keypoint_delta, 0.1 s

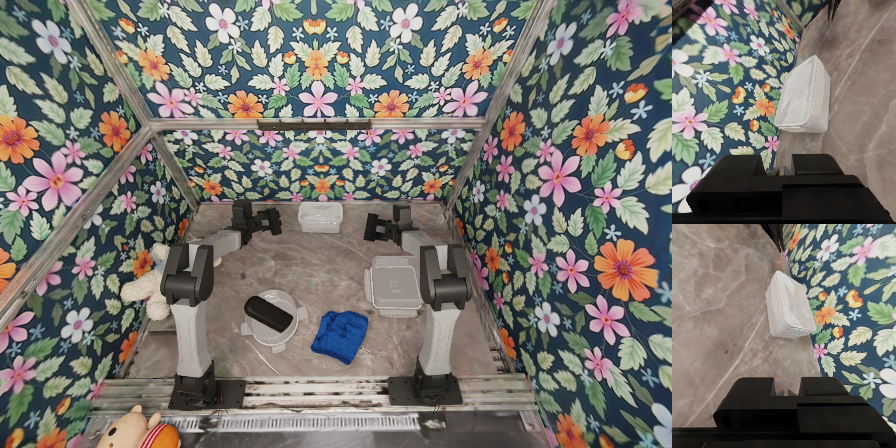R 143 830 652, -63 53 56, 18 -60 78, 6. L -231 804 705, 66 36 66, 21 76 -62, 6. Camera 906, 0 77 63, 100 0 0

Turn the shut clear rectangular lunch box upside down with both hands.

R461513567474485482457465475 L502530543525506462543492457
